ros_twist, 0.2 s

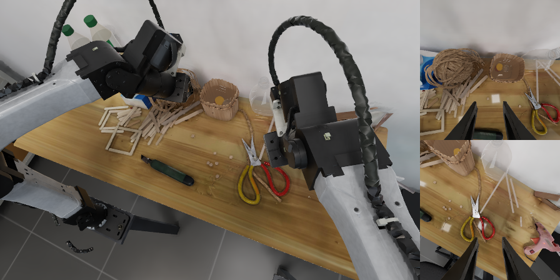R 304 -145 169, 36 21 -91, 52 -85 0, 40. L 378 133 183, 51 -3 -86, 2 -100 5, 42. Camera 91 -140 651, 33 29 -90, 35 -92 -17

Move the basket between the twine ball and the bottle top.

right_twist: {linear: {x: 0.000, y: 0.000, z: 0.000}, angular: {x: 0.00, y: 0.00, z: 0.00}}
right_gripper: {position: 0.038}
left_twist: {linear: {x: 0.019, y: -0.009, z: -0.063}, angular: {x: 0.09, y: 0.14, z: -0.01}}
left_gripper: {position: 0.042}
